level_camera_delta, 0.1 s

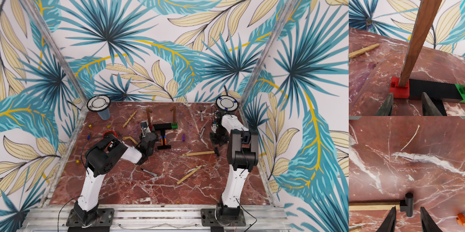R 273 867 477, 4 100 -8, 99 -3 11, 36. L -134 842 571, -5 26 96, 97 -22 11, 38. Camera 911, 2 78 63, 100 -2 0

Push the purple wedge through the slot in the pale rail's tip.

R504523495497500500501 L500500500500500500501
